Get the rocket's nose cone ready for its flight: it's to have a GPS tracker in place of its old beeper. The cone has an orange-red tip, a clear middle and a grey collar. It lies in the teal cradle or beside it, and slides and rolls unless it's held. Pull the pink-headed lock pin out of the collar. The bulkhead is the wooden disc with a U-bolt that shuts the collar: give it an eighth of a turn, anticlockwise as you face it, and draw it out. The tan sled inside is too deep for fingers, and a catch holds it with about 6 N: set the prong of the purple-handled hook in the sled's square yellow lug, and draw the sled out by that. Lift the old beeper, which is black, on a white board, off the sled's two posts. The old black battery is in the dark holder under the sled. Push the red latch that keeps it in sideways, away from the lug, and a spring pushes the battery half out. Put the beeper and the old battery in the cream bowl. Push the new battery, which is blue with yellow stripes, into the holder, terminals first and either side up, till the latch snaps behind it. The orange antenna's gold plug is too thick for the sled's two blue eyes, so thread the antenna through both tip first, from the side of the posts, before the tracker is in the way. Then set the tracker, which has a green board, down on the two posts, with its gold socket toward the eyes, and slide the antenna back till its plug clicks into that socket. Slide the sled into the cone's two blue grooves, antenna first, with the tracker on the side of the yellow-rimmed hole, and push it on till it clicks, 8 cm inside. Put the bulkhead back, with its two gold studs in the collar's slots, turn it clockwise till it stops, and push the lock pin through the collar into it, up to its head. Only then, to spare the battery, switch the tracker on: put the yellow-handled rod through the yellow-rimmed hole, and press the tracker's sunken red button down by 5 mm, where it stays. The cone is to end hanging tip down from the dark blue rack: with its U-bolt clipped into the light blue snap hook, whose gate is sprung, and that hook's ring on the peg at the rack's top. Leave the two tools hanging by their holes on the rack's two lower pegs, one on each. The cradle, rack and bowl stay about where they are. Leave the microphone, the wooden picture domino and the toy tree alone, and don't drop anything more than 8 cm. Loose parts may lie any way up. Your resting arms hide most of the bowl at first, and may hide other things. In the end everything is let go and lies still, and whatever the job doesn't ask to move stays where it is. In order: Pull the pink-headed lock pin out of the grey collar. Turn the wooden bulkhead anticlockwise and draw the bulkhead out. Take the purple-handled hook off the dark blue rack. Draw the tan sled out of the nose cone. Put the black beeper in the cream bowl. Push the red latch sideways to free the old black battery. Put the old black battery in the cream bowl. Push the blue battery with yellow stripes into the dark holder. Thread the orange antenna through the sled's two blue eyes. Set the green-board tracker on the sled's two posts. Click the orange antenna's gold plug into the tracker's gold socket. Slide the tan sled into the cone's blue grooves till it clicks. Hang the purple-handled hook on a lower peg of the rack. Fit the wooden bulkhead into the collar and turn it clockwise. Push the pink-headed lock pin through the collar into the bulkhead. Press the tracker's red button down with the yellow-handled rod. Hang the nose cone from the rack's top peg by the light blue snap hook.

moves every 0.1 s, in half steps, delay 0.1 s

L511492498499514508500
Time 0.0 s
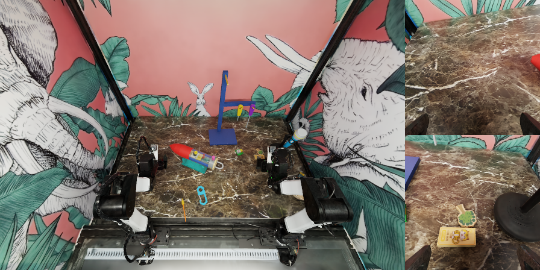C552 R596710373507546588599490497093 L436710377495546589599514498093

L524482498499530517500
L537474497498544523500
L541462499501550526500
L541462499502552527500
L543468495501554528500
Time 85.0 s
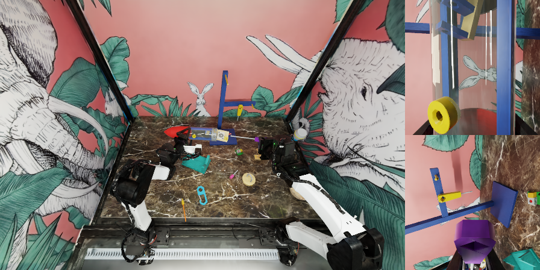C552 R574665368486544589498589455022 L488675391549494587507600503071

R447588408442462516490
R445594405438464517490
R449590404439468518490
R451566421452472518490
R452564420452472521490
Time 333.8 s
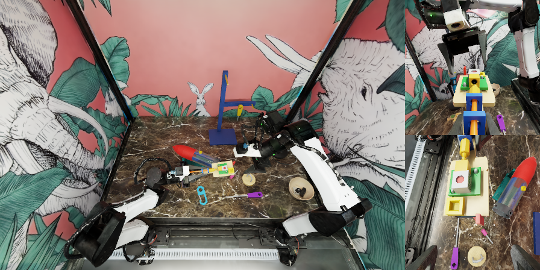C552 R544651330438578497486493599079 L509655324598480506512530405020

R511472498518484577500 L506534519475490508490
R497468497521486561500 L503534519477492507490
R476472494518488548500 L503534519480492507490
R464476492516490539500 L503534516480494507490
R467482489509494532500 L503536516481494509490
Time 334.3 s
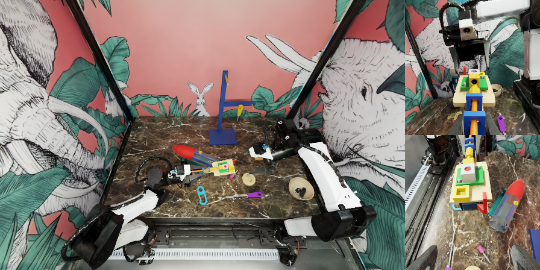C552 R548653331419558496485486598080 L509654325597480510515527405020

R469482492508496525500 L502530511484496506490
R469480495506498519500 L501524507488498505490
R469482495504498517500 L501514502494502502490
R471484494503498516500 L503506500
R474488494502500514500 L502502499503502500490
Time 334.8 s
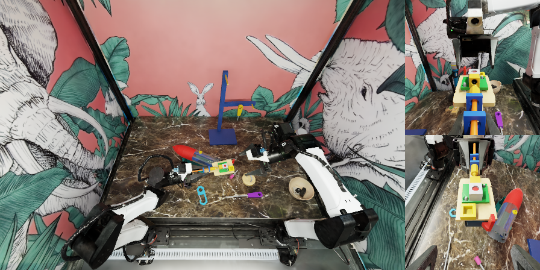C552 R544655331416554497484481597080 L510658326598483513516520403020

R475488495500500513500 L500496497
R482486494500500513500 L500496497
R486484496502498511500 L500496497
R492484494502498511500 L500496497
R492484491502498511500 L500496497
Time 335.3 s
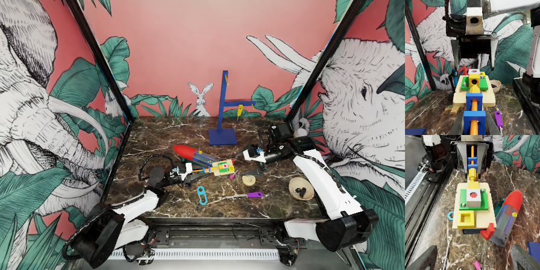C552 R542655331415552497485481597080 L510658327598483513516520403020

R492484491501498510500 L500496497
R491484489501498510500 L500496497
R492484491501498510500 L500496497
R493488492501496510500 L500496497
R496492495500498506500 L500496497
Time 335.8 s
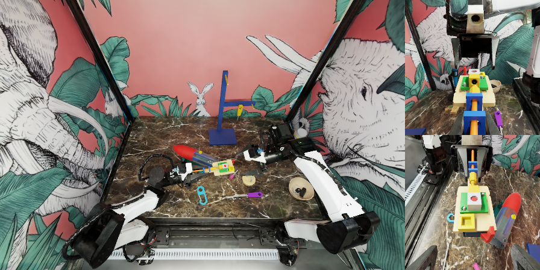C552 R541654330414550498486480597080 L510658327598483513516520403020

R497496500 L500496497
L500496497
hold
hold
hold
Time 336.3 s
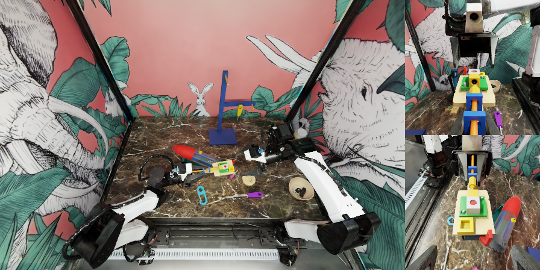C552 R541653330412548497485480597080 L510658326598483512516521404020

hold
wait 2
R484510500
R472518501
R467522502502500499500
R472518508
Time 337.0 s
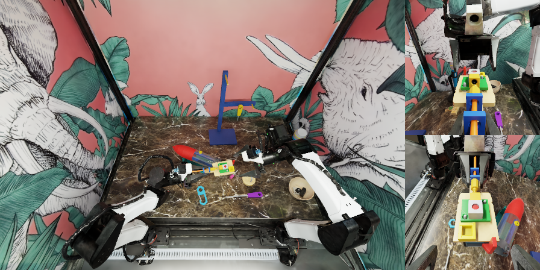C552 R537655329412548494483481597080 L510658326598483512516522404020

R479512513507506496500
R485510513507506496500
R486510512507506496500
R489510512506506498500
R489512509506506498500
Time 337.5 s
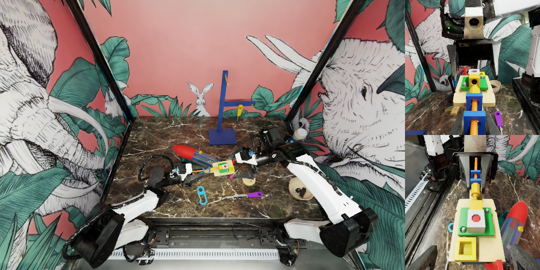C552 R533657329412547493483482597080 L510658326598483512516522404020

R490510506506506498500
R490508506506504498500
R494504508507504496500
R499504508507504496500
R504504510505506496500
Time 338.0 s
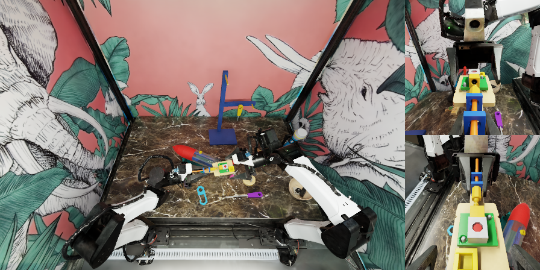C552 R530658329412547493483481597080 L510658326598483512516522404020

R504504510505506496500
R504506507505504496500
R504506507506504495500
R502504506505504496500
R503502503
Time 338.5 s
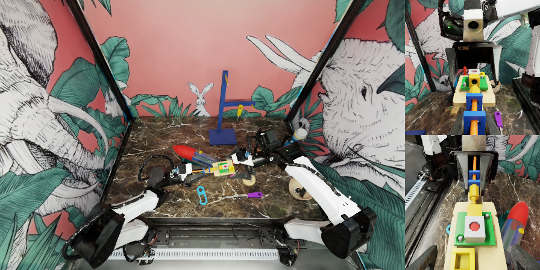C552 R530659329412548495484481597080 L510658326598483512515522404020

hold
hold
R500500500500500500460
R500500500500500500460
R500500500500500500460
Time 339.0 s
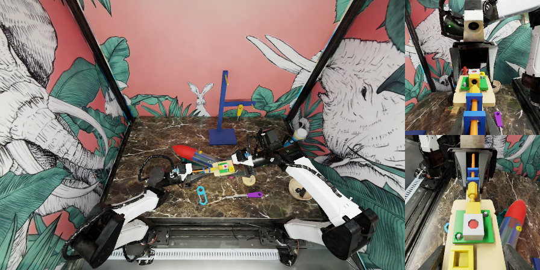C552 R531659330413549497485479597059 L510658326598483512515522404020

R500500500500500500460
R500500500500500500460
R500500500500500500460
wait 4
L498500501500500500517
L498500501500502500517
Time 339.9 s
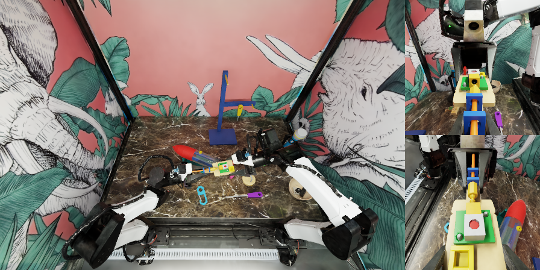C552 R531659330413549497485479597056 L510658326598483512515522404020

L498500501500500500515
R499496498 L500510500
R497494497 L501518502493502504500
R497494497 L501518502493502504500
R499494498 L501516502493502504500
R499494498 L502514499495502504500
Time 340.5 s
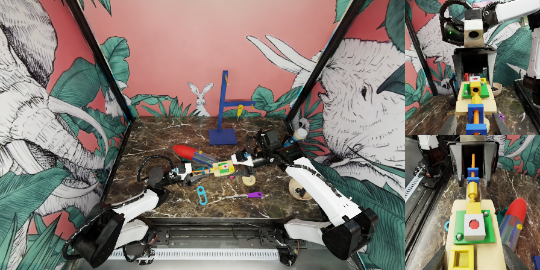C552 R531660330413550497485480597056 L510656326598481511516524404035

R499494498 L502512499
R499494498 L500512500
R499494498 L500512500
R499494498 L500510500
R499494498 L500508500
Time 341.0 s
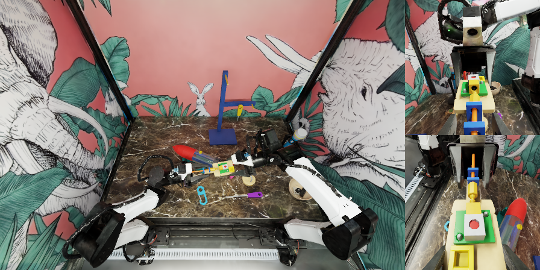C552 R531660330413550497485480597056 L510657326598482511515523404035

R499494498
R499494498
R498496501
hold
hold
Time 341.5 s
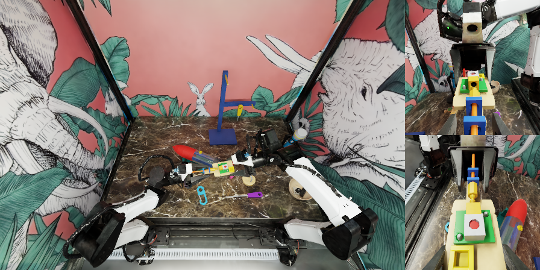C552 R531659329413549496485480597056 L510658326598483510514522404035

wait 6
L481500493497500503500
L464502489494502505500
L465500488495502504500
L473486487499502511500
L482482489500500521500
